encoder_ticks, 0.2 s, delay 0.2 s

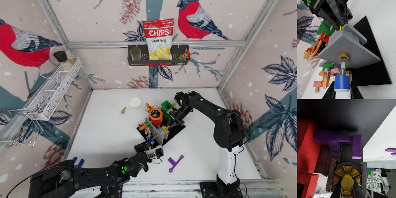R joints 21 121 99 -76 -44 68, 309 -59 107, -36 62 -70, -79 -60 -12, 16. L joints -67 72 14 34 -36 38, 214 55 108, 83 -45 -33, -53 -41 -74, 22. Camera -51 62 798, 65 0 -76, -1 -100 -1
2291,3427,3178,1186,1549,2825,16,1282,2863,2212,2432,1637,2478,22

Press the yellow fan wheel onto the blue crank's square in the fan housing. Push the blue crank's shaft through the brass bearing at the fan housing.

2291,3427,3178,1186,1549,2825,0,1287,2885,2224,2448,1649,2481,0
